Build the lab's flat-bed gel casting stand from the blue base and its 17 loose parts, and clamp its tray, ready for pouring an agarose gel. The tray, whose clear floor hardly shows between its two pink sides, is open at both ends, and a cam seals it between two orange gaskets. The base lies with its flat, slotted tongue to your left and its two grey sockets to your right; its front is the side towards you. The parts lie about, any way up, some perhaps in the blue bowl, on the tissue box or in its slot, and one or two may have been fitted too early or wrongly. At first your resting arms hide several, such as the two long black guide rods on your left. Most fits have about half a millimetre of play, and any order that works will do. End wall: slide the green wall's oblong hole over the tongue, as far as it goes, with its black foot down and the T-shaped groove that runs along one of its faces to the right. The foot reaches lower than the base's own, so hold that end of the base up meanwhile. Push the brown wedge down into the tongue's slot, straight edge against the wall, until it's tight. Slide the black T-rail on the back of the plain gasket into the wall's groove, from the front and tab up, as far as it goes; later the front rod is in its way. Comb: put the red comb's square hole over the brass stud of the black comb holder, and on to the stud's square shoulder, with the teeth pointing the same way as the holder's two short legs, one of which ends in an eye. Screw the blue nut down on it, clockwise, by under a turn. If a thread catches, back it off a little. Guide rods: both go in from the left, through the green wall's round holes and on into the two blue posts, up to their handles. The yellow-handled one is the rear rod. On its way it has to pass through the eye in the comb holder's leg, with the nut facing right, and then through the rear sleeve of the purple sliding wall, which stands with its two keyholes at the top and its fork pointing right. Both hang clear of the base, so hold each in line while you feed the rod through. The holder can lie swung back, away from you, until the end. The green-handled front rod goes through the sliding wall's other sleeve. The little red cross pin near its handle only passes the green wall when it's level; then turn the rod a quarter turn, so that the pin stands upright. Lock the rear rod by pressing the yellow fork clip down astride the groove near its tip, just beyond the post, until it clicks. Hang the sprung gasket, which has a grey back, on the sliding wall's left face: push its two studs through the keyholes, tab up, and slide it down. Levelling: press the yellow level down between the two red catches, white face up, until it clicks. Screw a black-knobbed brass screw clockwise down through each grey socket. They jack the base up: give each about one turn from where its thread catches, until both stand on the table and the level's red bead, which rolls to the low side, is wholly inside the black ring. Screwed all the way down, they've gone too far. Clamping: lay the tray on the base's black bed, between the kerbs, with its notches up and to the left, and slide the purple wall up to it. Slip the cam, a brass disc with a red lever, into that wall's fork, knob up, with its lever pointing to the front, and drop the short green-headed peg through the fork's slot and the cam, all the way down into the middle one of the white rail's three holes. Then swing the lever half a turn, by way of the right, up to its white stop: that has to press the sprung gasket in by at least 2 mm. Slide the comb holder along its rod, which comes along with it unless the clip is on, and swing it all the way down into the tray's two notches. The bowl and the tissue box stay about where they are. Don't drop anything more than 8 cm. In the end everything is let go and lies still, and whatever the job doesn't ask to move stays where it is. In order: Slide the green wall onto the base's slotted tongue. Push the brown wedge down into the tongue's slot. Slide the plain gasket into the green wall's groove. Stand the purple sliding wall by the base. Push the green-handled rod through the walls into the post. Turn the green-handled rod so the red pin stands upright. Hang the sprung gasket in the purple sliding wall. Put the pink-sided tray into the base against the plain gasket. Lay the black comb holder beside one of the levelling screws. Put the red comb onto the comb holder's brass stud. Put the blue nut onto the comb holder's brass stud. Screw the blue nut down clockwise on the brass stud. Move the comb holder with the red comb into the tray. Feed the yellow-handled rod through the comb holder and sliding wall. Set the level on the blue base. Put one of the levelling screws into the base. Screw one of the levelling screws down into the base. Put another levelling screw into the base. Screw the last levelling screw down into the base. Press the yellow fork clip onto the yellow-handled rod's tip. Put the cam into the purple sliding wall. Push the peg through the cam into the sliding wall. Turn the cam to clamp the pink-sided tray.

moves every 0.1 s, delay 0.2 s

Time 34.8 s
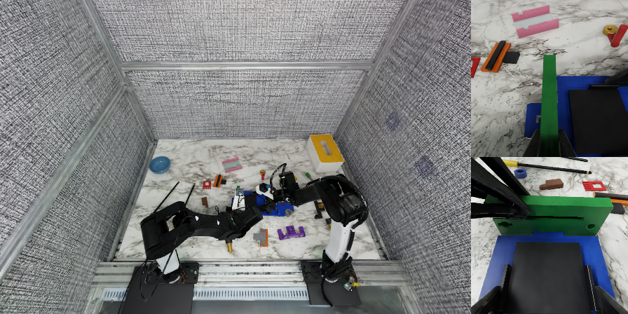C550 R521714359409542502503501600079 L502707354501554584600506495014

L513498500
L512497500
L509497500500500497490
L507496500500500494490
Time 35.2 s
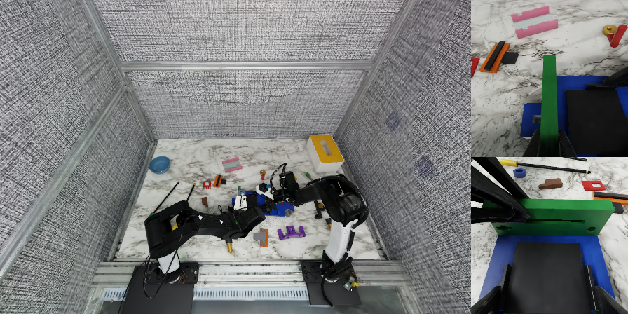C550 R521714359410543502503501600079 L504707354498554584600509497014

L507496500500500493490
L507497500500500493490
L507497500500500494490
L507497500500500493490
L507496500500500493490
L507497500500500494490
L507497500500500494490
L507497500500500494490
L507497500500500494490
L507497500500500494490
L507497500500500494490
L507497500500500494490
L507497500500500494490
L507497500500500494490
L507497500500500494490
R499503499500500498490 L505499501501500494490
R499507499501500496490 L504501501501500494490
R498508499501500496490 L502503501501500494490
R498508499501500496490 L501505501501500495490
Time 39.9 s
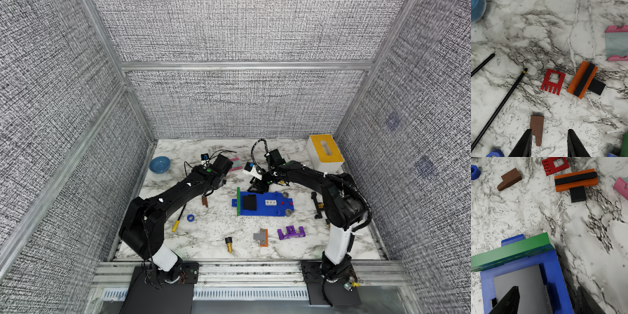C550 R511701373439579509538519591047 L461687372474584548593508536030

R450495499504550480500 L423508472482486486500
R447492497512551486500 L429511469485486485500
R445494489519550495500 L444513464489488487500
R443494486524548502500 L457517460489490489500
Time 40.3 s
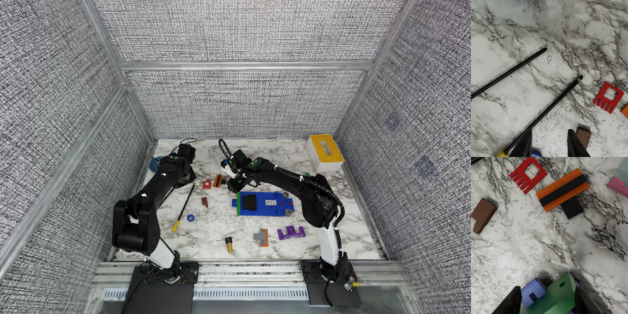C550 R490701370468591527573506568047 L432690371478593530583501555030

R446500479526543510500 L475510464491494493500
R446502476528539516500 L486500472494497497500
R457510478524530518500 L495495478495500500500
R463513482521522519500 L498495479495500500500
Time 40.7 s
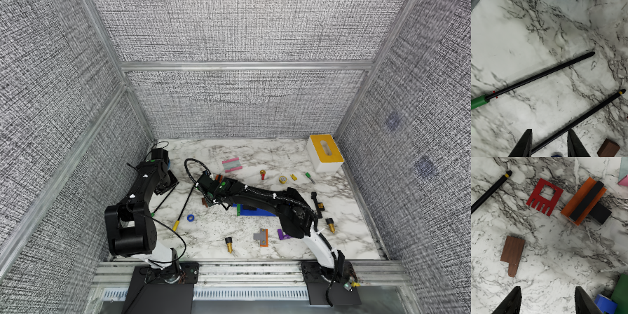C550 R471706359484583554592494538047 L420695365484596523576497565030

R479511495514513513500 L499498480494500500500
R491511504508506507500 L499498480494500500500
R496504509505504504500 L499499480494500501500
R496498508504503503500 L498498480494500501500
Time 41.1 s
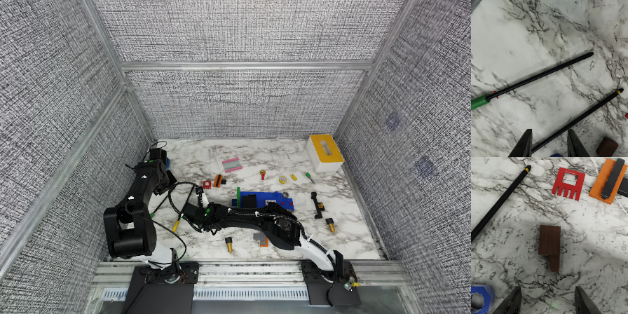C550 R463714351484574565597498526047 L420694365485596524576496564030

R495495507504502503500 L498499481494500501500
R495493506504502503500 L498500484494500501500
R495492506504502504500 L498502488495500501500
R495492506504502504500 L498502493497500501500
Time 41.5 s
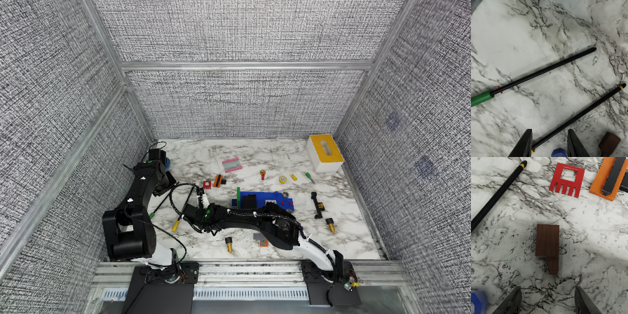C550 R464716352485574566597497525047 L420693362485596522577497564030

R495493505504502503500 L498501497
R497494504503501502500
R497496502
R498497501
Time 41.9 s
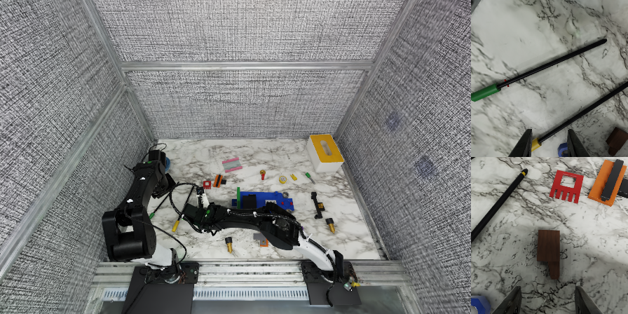C550 R463714353484572568597498524047 L420693360484597519577500564030

R498498500
hold
hold
hold
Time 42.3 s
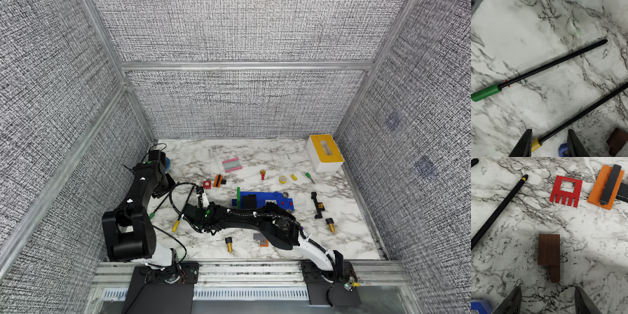C550 R462714353484571569597499524047 L420693360484597519577500564030

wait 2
R499509510500501500500
R497517522500502501500
R497522527
R498523527
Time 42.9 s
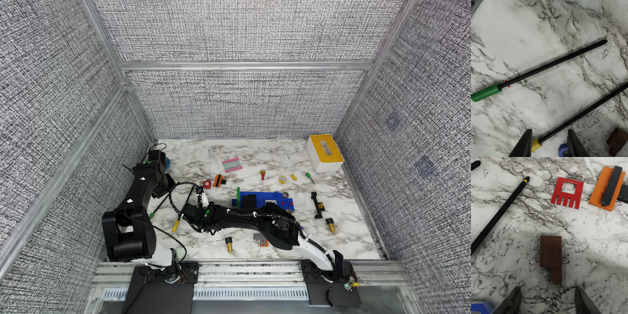C550 R461715355484570569597500523047 L420693360484597519577500564030

R498515517
R495507507499498500500
R495500501
R496500499
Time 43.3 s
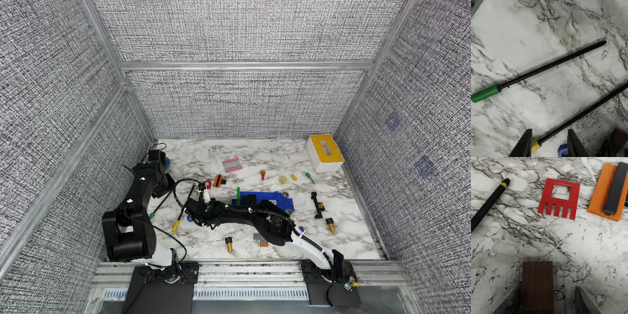C550 R463721363487570570598499519047 L420693360484597519577500564030

R497502497498498500500
R498503497
R498503496
R498503497
R499503497
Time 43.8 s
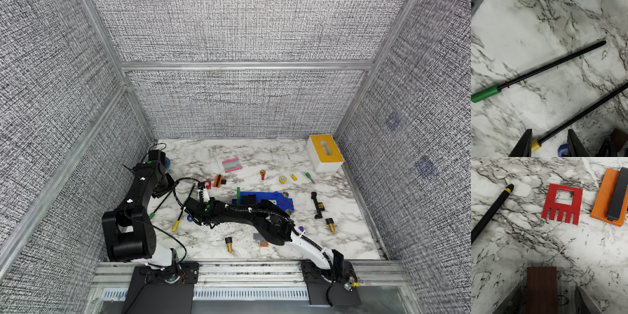C550 R462721363486570570598500520047 L420693360484597519577500564030

R500502498
R500502499
hold
hold
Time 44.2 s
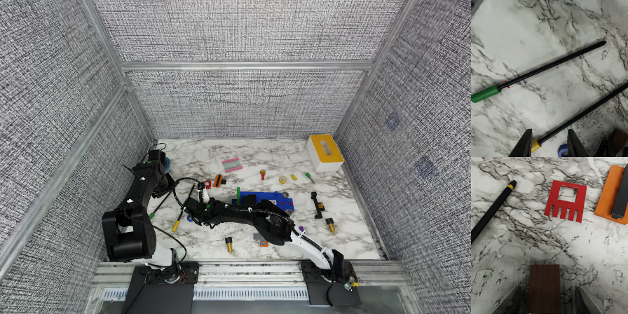C550 R461721363485571569598500521047 L420693360484597519577500564030

hold
hold
R501500500500500500460
R501500500500500500460
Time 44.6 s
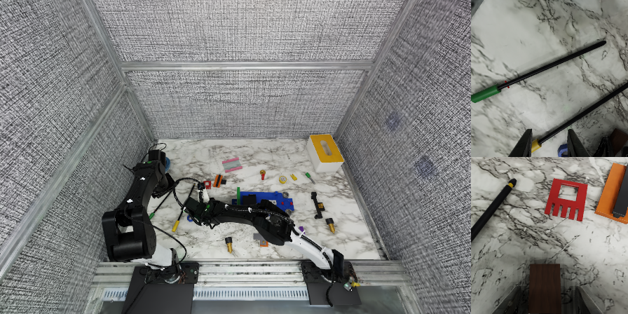C550 R461722363485571569598500521047 L420693360484597519577500564030

R501500500500500500474
R501500500500500500476
R501500500500500500476
R500500499500500500476
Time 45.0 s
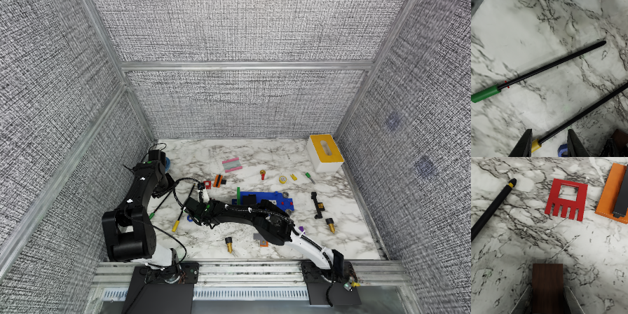C550 R461722363485571569598500521025 L420693360484597519577500564030

R498487500499498500490
R495474500498495501490
R482449513498487511490 L512495501497506495500
R468425526499479522490 L523489502495513491500
R471402543508470535490 L540483508495523484500
R478387554518463544490 L553484512494531479500
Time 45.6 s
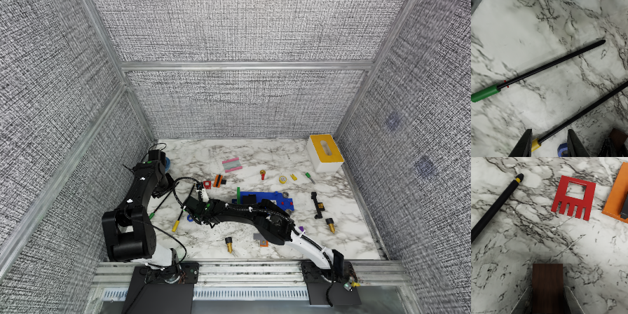C550 R459719364477574564595503530025 L421692360487597519578498562030

R499396544528462542490 L567486512493538474500
R507403532535463540490 L575486511493542471500
R522415507542465534490 L579484509495542469500
R531416491546467531490 L580481507497542467500
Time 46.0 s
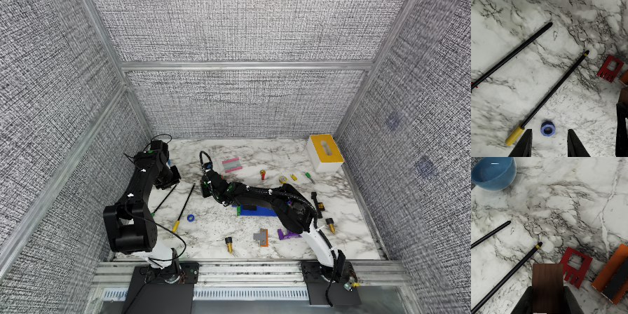C550 R465701381440554560579526556025 L436685367512598518592483535030

R542419475549471528490 L580479504499540466500
R550419467551475527490 L580477502501538466500
R549429467544482522490 L578477500503536466500
R544441468537487517490 L577476500504533466500
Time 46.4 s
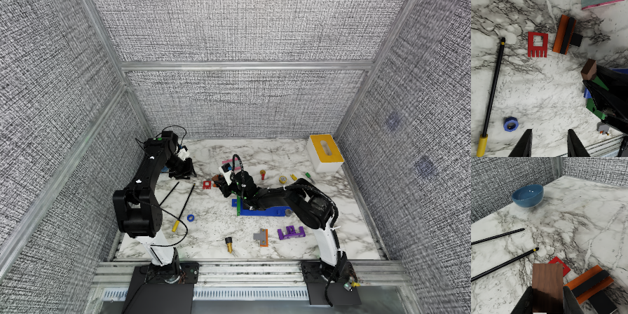C550 R481696377418524552556517581025 L458679372544589508590456498030

R526449477525492512490 L567481499503527470500
R514457487515495509490 L559486499502522474500
R505461495510497507490 L542494497500514482500
R503468497507498506490 L529501496498509489500
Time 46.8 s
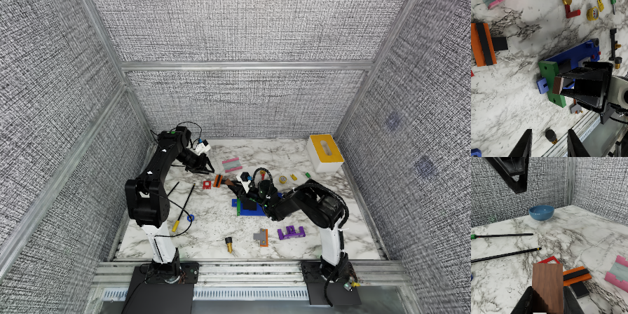C550 R493691370413508548548504588025 L477673373566575497571436471030

R503475497506499505490 L517502497497505493500
R502478497505499505490 L512503499497503495500
R502478497505499505490 L509503500497502495500
R502477498506499505490 L509503500497502496500
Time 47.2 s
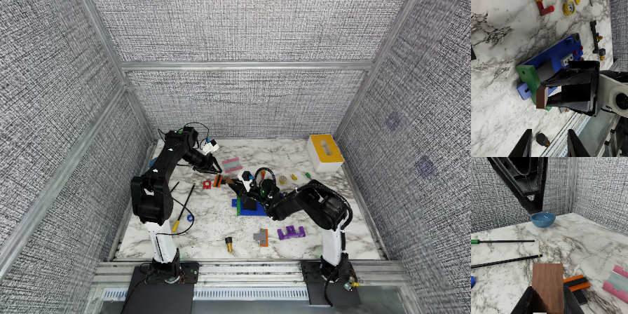C550 R493689370412506548548503588025 L482673372570571493566432467030

R502479498505499504490 L509503500497502496500
R501485499504499503490 L509503500497502496500
R501493499 L508502500498502496500
L505499500499501497500
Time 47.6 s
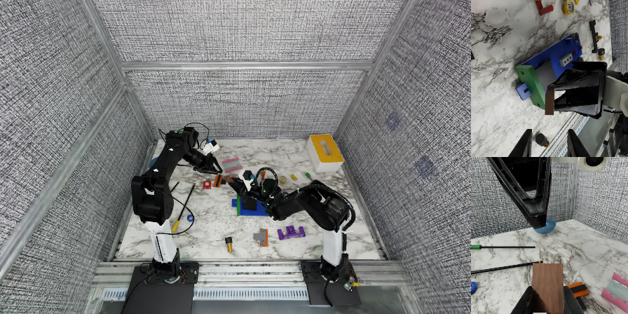C550 R493683370412500547547501588025 L483674372571570491565431468030

R500503500 L503497500
R500503501 L501497500
R500503501
R500502501
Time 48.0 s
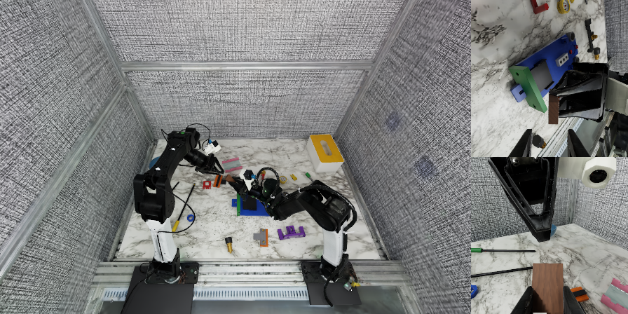C550 R493682369411500546546500589025 L485674372573568490562429468030

R500502501
R500502500
R499502500
R499502500
R499502500
R499502500 L507507499503501502500
R499502500 L515514498505502504500
R499502500 L519520497504502503500
R499502500 L518519497503500503500
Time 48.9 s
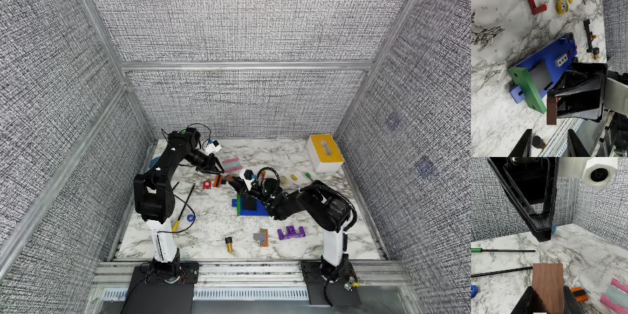C550 R494682370412500547547500588025 L487675372572568490562429465030

R499502500 L509510499502498502500
L503505498502498502500
L499500499502498502500
L497499498502498502500
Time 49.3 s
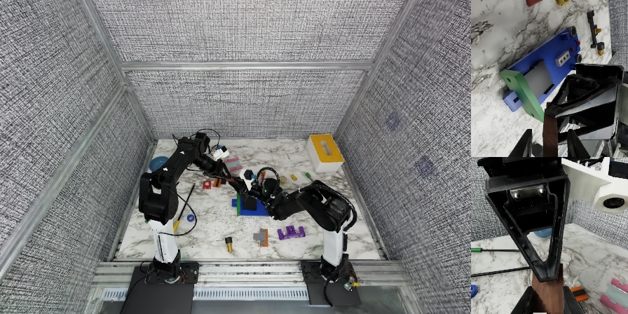C550 R494683370412500547547500588025 L492681370571569487561429465030

L497498498501498502500
L496498498501498502500
L496498498501498502500
L496498498501498502500
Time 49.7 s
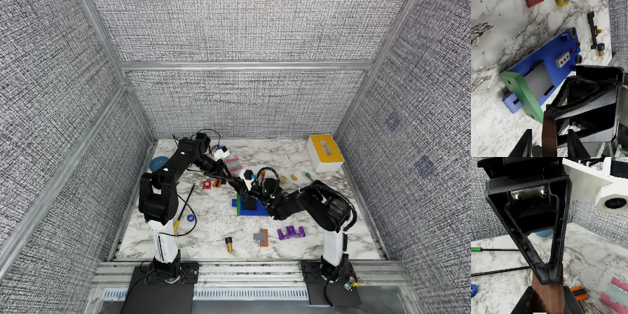C550 R494683370412500547547501588025 L493681370572569487561429465030

L497498498501498502470
L498499499501499501470
L499501500500499501489
L500501500500500500491
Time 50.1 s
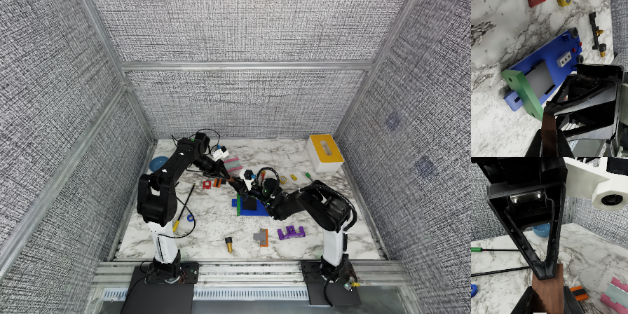C550 R493683369411500546546500589025 L492680369571570489563431465010

L500501500500500500491
L500501500500500500491
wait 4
R500501501499500500515
R500501501499500500515
R500501500499500500513
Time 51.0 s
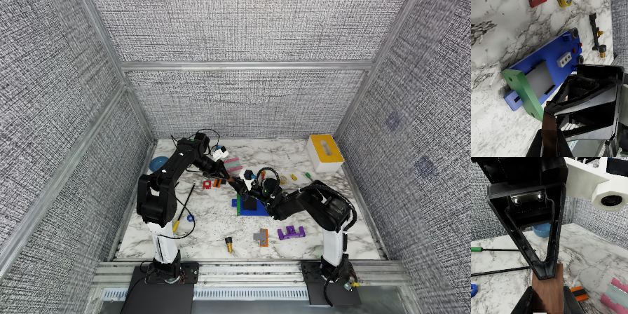C550 R493683369411500546546500589032 L492681369571570489563431466010

hold
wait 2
R511500493 L491498503500501500491
R522499486501499501500 L481497506499502499491
R535504482496500499500 L474485515502503496491
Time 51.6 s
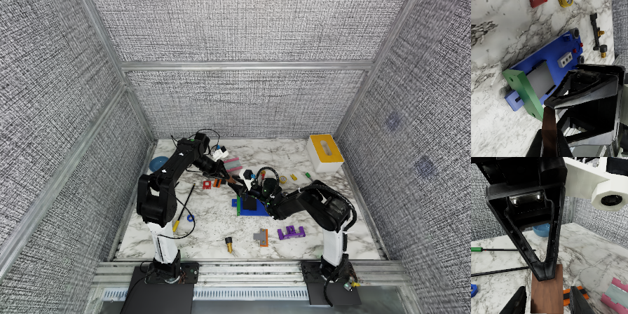C550 R493683369411501546546501589039 L492681369570570489563431464010

R544499484494502498500 L469476522503503493490
R543502497484508494500 L471462516511507490490
R539516507473512489500 L474452505518511489490
R538534514462518483500 L488461488526520496490
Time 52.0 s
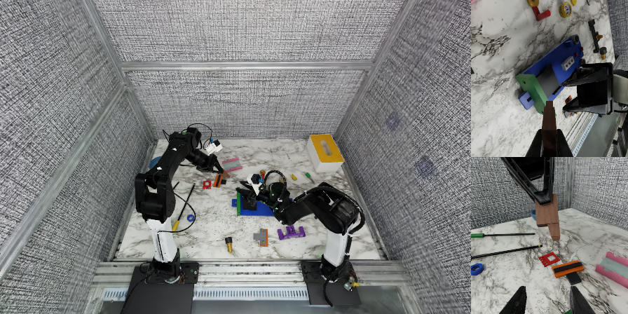C550 R506688366414509550550507586039 L482673377572569495560433457010

R542549516455523479500 L501472478533527504490
R548549512453528476500 L513495470535534515490
R554547504454530474500 L520516468535538524490
R562541490456531472500 L521539475531538529490
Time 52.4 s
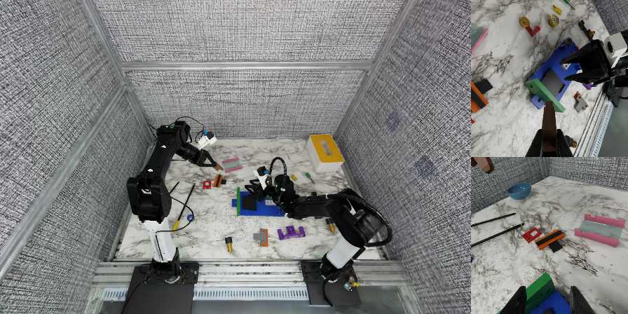C550 R516695372428541556568526569039 L480664373571570499548451428010

R569536479457531470500 L517553485528534531490
R575526468460530469500 L514560493525530531490
R577516461463529468500 L514560497524527530490
R576503454467526468500 L516556501521522525490
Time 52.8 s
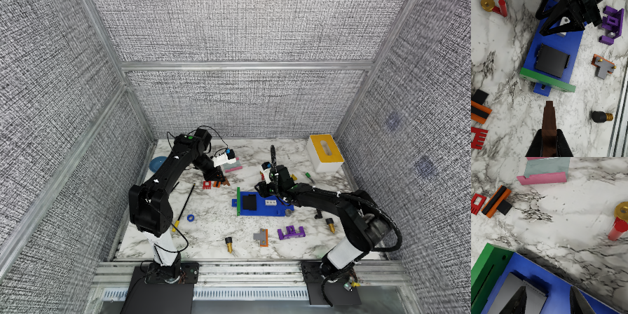C550 R531704372459578548590527533039 L489679360547588493522481404010

R574492451470524469500 L518553503518518521490
R561478458477518475500 L517543509512511513490
R548468465483513481500 L517538513507505508490
R527466481493507490500 L508532511501501504490
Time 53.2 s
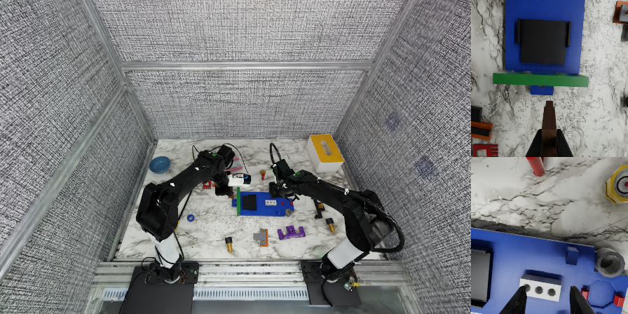C550 R549704363493596528600506506039 L495695356525597500499500400010

R511468493500503497500 L501527504498499503490
R507479496 L498518501498498502490
R506487497 L499512501
R506491496 L499509502
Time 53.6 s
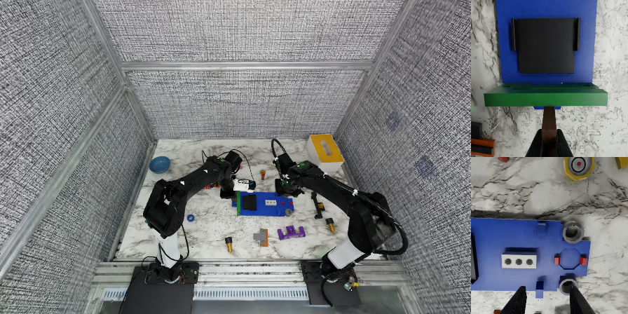C550 R553696361499597525600501500039 L497701357523597500497501400010

R506491496 L499508502
R506491497 L499508501
R505491497 L499508501498499502490
R505492498 L499508500498499501490
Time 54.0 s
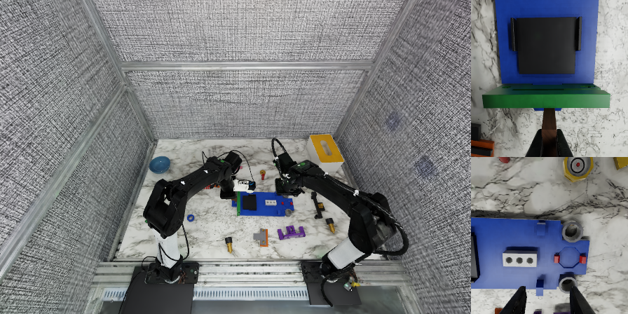C550 R553696360499597524600500500039 L497702358523597501497502400010

R503494499 L499506500
R502497500 L499502501
hold
hold
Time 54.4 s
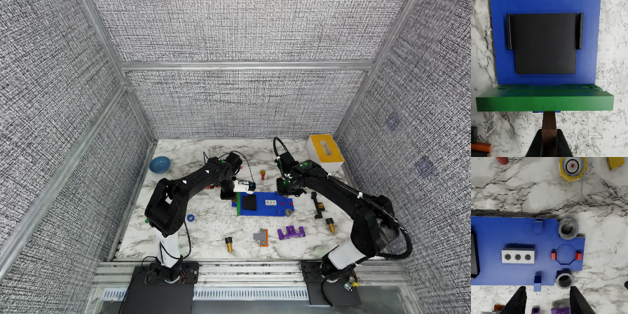C550 R555693360500597525600500500039 L497703357522598500497500400010

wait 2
L500502502499500501490
L500504505
L500503505
L501498506
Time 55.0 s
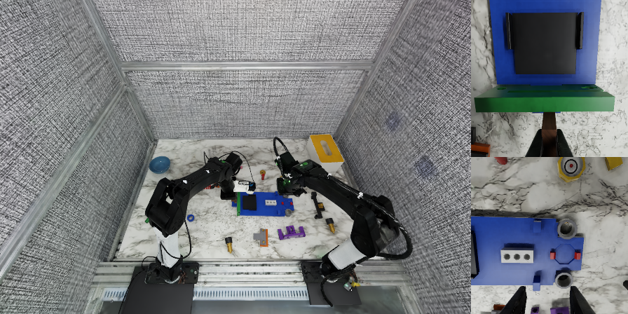C550 R555693360500597525600500500039 L497705357521598498497499400010

L501494506
L501494506
L501494506
L501494506
L501495505
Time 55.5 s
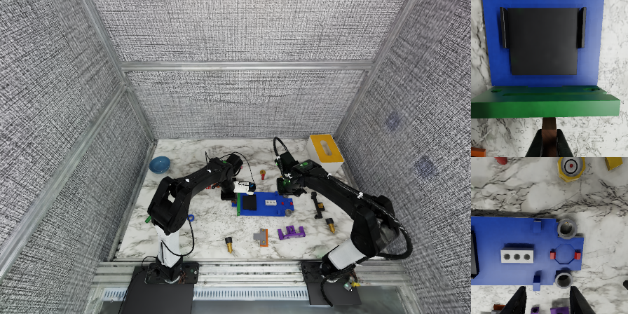C550 R555693360500597525600500500039 L497706358520598498497498400010

L500497503
hold
hold
hold
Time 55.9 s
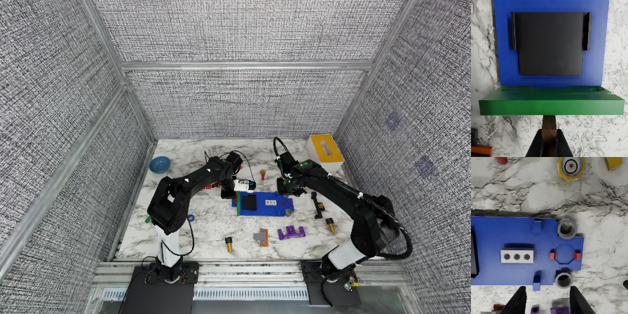C550 R555693360500597525600500500039 L497705359521598499498500400010

L501500498500501500490
L502500496500502501490
L501500496
L501500497
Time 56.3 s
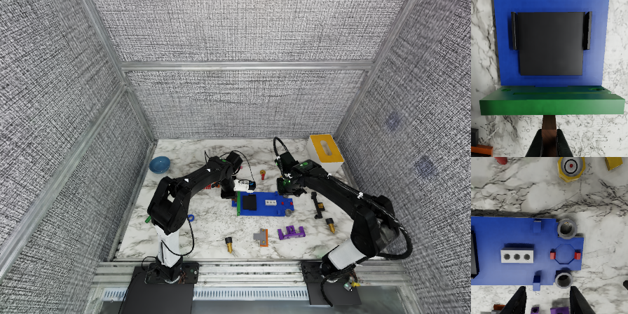C550 R555693360500597525600500500039 L497705359521598499497500400010

L499501498
L499503498
L499504498
L499504497
L499505497
L499506496
L499507496
L499508496
